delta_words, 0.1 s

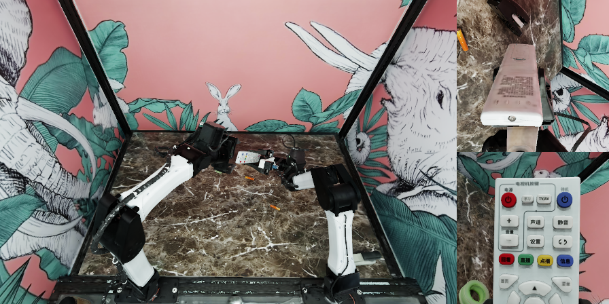R 95 732 581, -97 -6 22, 19 -72 66, 48. L 32 639 525, 56 62 54, 19 -74 65, 80. Camera 889, 1 77 64, 100 -1 0

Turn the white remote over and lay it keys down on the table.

R close 15 L right 2 down 9 near 4 tipnear 2 cw 1 tipleft 1 close 1
